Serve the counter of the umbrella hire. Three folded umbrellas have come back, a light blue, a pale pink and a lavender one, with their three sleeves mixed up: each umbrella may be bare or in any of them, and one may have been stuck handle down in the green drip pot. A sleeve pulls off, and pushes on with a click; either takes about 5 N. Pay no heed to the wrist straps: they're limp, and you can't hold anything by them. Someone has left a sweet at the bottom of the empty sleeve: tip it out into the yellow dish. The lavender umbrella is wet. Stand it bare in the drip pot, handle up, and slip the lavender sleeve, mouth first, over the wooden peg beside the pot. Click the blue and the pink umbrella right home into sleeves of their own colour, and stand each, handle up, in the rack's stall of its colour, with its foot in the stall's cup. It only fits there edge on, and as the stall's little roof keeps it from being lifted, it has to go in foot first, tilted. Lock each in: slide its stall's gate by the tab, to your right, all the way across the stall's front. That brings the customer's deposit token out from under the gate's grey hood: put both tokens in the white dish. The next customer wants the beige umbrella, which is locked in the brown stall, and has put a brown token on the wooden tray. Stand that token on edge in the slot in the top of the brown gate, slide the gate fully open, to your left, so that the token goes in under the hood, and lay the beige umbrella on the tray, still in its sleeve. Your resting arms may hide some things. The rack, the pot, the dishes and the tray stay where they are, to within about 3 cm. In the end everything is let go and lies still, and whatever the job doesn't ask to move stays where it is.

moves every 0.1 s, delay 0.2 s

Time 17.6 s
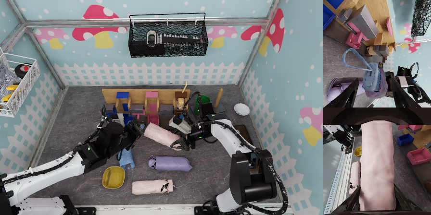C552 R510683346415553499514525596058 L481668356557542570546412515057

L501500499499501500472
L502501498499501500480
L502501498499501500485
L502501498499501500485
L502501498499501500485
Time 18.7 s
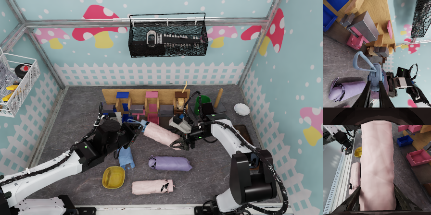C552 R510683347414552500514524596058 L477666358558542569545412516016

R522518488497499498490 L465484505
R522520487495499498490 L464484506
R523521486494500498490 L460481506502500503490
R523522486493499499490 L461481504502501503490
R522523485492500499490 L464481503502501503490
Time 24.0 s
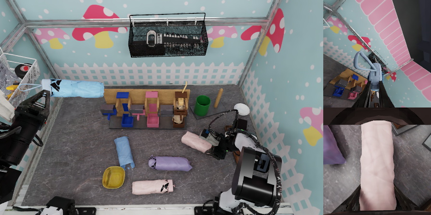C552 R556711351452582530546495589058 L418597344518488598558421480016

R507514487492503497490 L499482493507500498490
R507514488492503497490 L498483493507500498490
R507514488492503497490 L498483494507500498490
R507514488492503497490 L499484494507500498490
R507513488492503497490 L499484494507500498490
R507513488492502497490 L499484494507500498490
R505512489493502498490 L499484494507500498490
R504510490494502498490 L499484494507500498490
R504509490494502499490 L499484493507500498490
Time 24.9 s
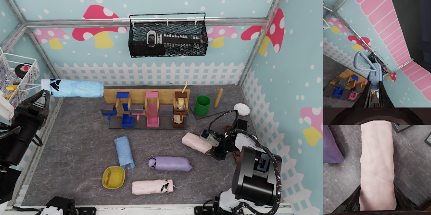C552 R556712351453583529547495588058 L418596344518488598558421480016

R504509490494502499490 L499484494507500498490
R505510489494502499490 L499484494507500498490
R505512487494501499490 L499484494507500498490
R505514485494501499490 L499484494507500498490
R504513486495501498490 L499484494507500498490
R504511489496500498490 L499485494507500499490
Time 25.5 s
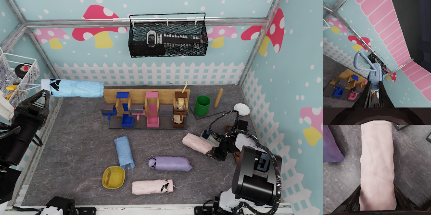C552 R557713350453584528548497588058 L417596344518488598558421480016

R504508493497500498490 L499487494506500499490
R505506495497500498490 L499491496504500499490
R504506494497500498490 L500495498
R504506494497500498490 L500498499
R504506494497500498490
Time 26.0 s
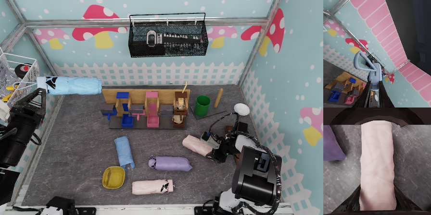C552 R557715348453584527548499588058 L417593343517482597557422475016

R504506494497500498490
R504506494497500498490
R504506494497500498490
R502506495497500499490
R501504495
R500504496
R500504496
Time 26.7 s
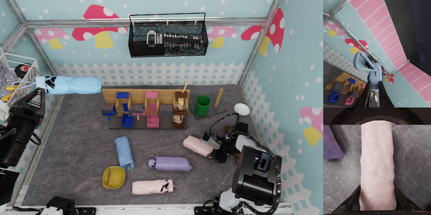C552 R558715348454585527548498587058 L417592343517481597557422475016

R500504496
R500504496
R500504496
R500504496
R500503496
R500503496498500499534
R500503496498500499534
R500503496498500500528
hold
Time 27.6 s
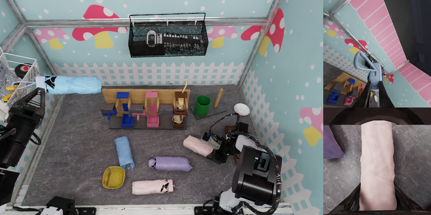C552 R558716347455585526548499587076 L417592343517481597557422474016

hold
R499498501
R505474499
R510451498
R493443500495502500500
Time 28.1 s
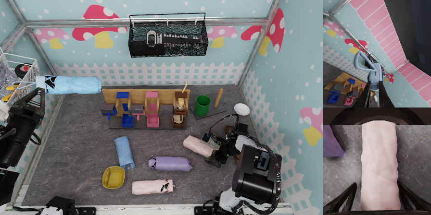C552 R558717346455586524548501587091 L417592343517481597557422474016

R471445501489505501500
R446463492480508501500
R436475487474513501500
R432478489474519497500
R430476494476523494500
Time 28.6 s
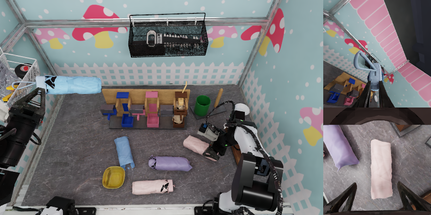C552 R550701347455588516549509587091 L417592343517481597557422475016

R425478499479526492500
R423482500481528490500
R422484499484528489500
R422484499487528489500
R422483497490528490500
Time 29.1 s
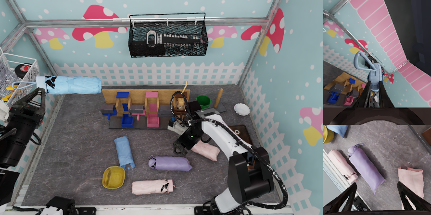C552 R517694344464593496562527574091 L417592343517481597557422475016

R422484495492528490500
R424486491494527491500
R427488489496526491500
R433491483497525492500
R436494480498523492500
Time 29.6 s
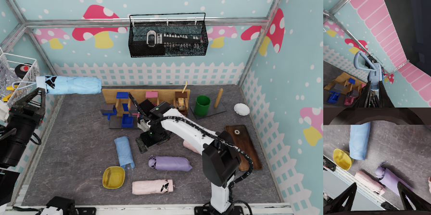C552 R483690341475596492580525555091 L417592343517481597557422475016

R460495485499518494500
R482495493500513496500
R500495500501510498500
R502493506502507499500
R499492506503505501500
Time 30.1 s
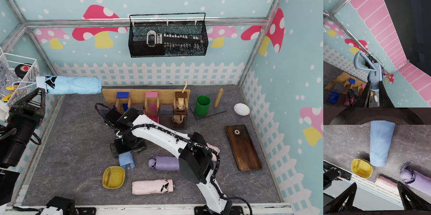C552 R463690333482598491589521540091 L417592343517481597557422475016

R497492505503504502500
R496492505503503502500
R496492505503502502500
R496492505503502502500
R496492505503502502500
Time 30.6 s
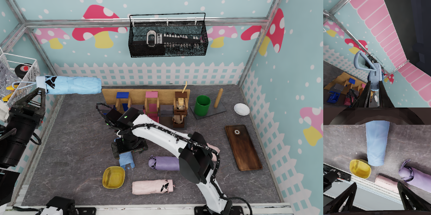C552 R464690333483598491591519537091 L417592343517481597557422475016

R496492506503502503500
R495492506503502503500
R495492506503502503500
R495492505503502503500
R495492505503502503500
R495492505503502503500
R495492505503502503500
R495492505503502503500
R495492505503502503500
R495492505503501503500
R496493504503500502500
R497494503
R498494502
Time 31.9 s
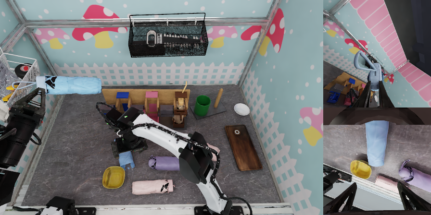C552 R464690334482598492592519535091 L417592343517481597557422475016

R498495502
R498495501
R493509506501502501500
R488522511501503501500
R484535515501504501500
R487534513500503500500
R488538513500503499500
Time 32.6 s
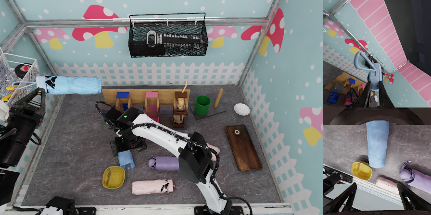C552 R462691335481598494592520534091 L417592343517481597557422475016

R488536514
R487537514500502500500
R490532511
R492528510
R492522508
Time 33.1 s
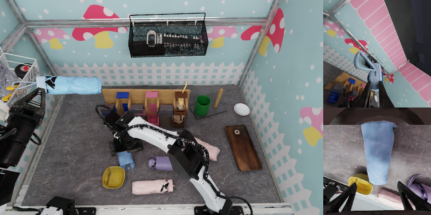C552 R458704340481598494593520531091 L417592343517481597557422475016

R493521507
R494521506
R494518506
R495515506
R495513506
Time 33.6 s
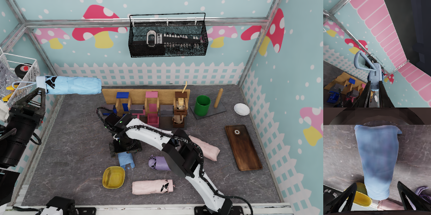C552 R456711342481598494593519531091 L417592343517481597557422475016

R494512506
R493512506
R494510504
R496507503
R497505502
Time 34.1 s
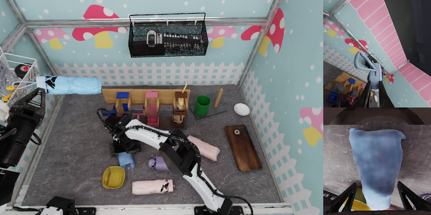C552 R455714344482598494593519530091 L417592343517481597557422475016

R497504502
R497504502
R498504502
R498504502
R498505502
R498505502
R498505502
R498505501
R498505501
R498505501
R498505501
R498505501
R498504501
R498503501
R498503501
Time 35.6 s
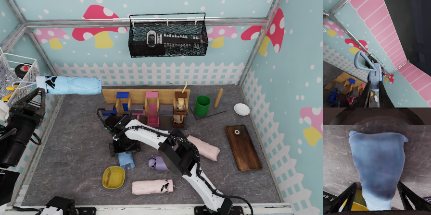C552 R454715344481598494593520530091 L417592343517481597557422475016

R498503501
R499503501
R499503501
R499503501
R499503501
R499503501
R499503501
R499503501
R499502501
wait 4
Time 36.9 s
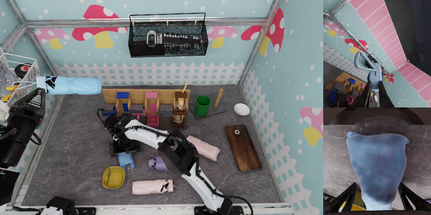C552 R454716345482598494593519530091 L417592343517481597557422475016

R500500499501500500460
R500500499501500500460
R500500499500500500460
R501500499500500500460
R501500498500500500460
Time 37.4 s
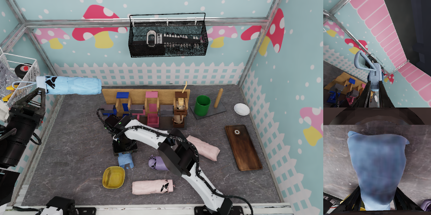C552 R454716345481598495593520530060 L417592343517481597557422475016

R501500498500500500460
R504478495
R506455493
R503438489499504500490
R500426485499507502490
R494443478496514502490
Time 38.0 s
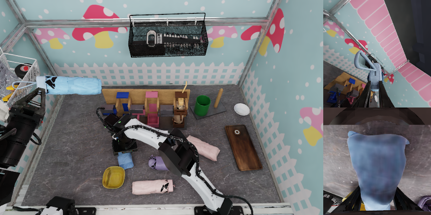C552 R453712345481598495593520530060 L417592343517481597557422475016

R490463472494519501490
R492480473494516500490
R490487475496516501490
R489488481499516502490
R489488484501515503490
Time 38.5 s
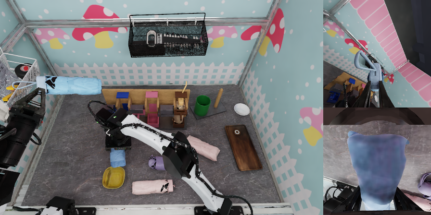C552 R449698341478597496596522516060 L417592343517481597557422475016

R492486488508511503490
R496482493515507504490
R498479498521505504490
R497476501524504505490
R495476504526503506490
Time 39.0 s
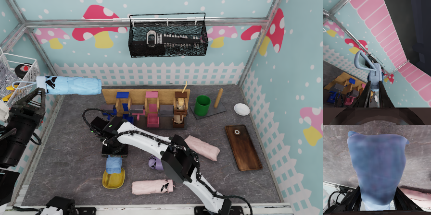C552 R447701336480598502598520506060 L417592343517481597557422475016

R496479505526503505490
R497479505526503505490
R497477505527503505490
R497475504527503505490
R497474503527503506490
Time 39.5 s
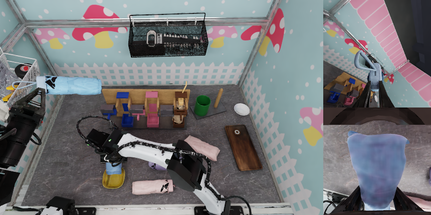C552 R446699334479594527598518512060 L417592343517481597557422475016

R497473503527503506490
R499473503527503506490
R499474504521503506490
R499475505515503506490
R500476507510503506490
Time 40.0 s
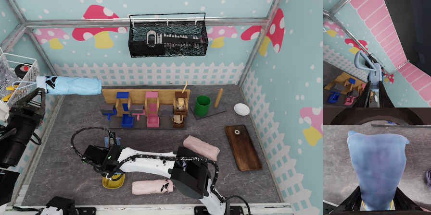C552 R446698333478584550597515518060 L417592343517481597557422475016

R502479505507503505490
R503481502506502504490
R504482501505502504490
R503483500504501504490
R503483500504501504490
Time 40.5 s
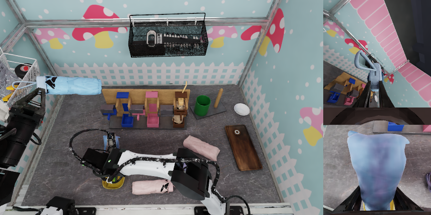C552 R445696334477579557597515518060 L417592343517481597557422475016

R503483500504501504490
R504483500504501503490
R504483500504501503490
R504483500504501503490
R504483500504501503490
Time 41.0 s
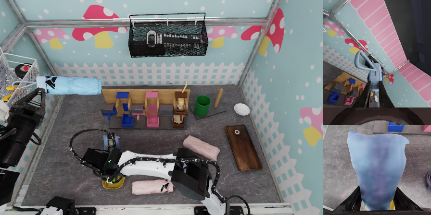C552 R445696335477579557597516518060 L417592343517481597557422475016

R504483500504501503490
R504483500504501503490
R502484500503501503490
R500489499502501502490
R500497498
R500502498
R500502498
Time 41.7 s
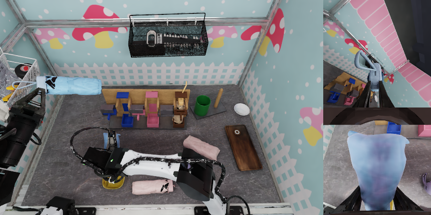C552 R446691335475576560597518517060 L417592343517481597557422475016

R500502498
R500502499
R500502498
R499502498
R499502498
R503488503498502501490
R506474507496503502490
R508462510495505503490
R515462518491508507490
R525471524486511508490
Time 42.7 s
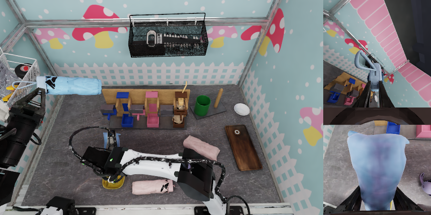C552 R446688335476577560597517517060 L417592343517481597557422475016

R526486521485511506490
R526490519483511507490
R524490515482511508490
R520490510484509508490
R522483511484510511490
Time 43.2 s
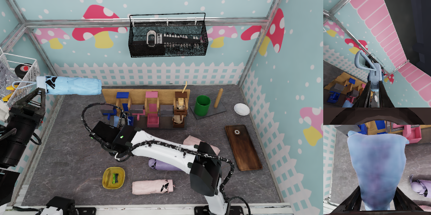C552 R455678347478581555597526500060 L417592343517481597557422475016

R526481512484512512490
R521484509485510510490
R523482508485511511490
R524482507483511512490
R521486503485509511490
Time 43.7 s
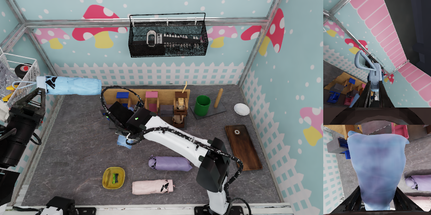C552 R465671355477585547592535481060 L417592343517481597557422475016

R524481504485511512490
R526479503484512513490
R520482501486510512490
R521482500486510512490 L511504509501500501490
R521482497486510512490 L523508518503500501490
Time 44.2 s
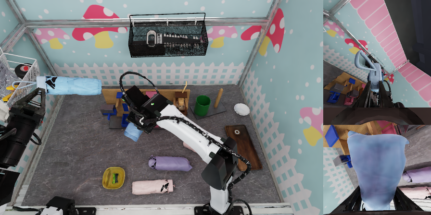C552 R476665360473588538583542462060 L417592343517481597557422475016

R520482497486510512490 L527510523504499501490
R521480496486510513490 L527513523504495501490
R522479495486510514490 L524510518505492501490
R521479494487510514490 L523505510507492499490
R521480495487510514490 L522504502507492498490
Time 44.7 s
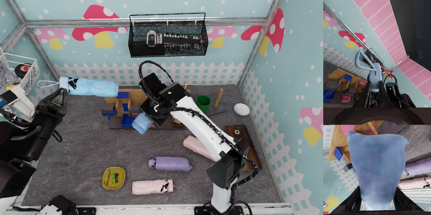C552 R486658362468589532571545446060 L430599349524483596556422472016

R520481496487510515490 L521506497506492497490
R519483497487510514490 L521510495505492497490
R518487500487510515490 L519511490503492497490
R517489503487510516490 L518514488502492497490
R517491505487510516490 L517516486500493498490
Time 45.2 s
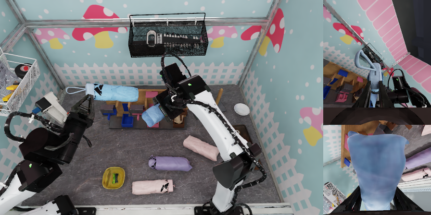C552 R498651364461587529554547431060 L446607349523481595557423471016

R517494509488510516490 L515517488500494498490
R515496511490508516490 L513516491499494499490
R511497512491507515490 L511515494499495499490
R508500511492505514490 L510513495499496500490
R501502507493503511490 L505510497499497501490
